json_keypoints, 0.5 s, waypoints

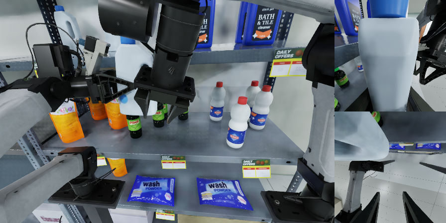R 10 70 277, 22 29 -93, 8 -96 -28, 47. L 99 153 322, 18 -98 -1, -98 -18 4, 50. Camera -255 11 420, 89 13 -45, 12 -99 -5
{"right": {"points": [-16.3, 34.8, 388.2, 7.1, 102.3, 286.0, 12.7, 37.8, 267.0]}, "left": {"points": [77.1, 271.1, 323.7, 64.5, 146.7, 324.0, 133.3, 159.4, 320.8]}}

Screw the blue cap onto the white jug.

{"right": {"points": [-35.3, 5.2, 405.9, -16.3, 76.5, 305.3, -9.3, 12.0, 284.1]}, "left": {"points": [57.9, 274.4, 402.1, 90.9, 158.1, 404.4, 118.7, 169.8, 402.4]}}
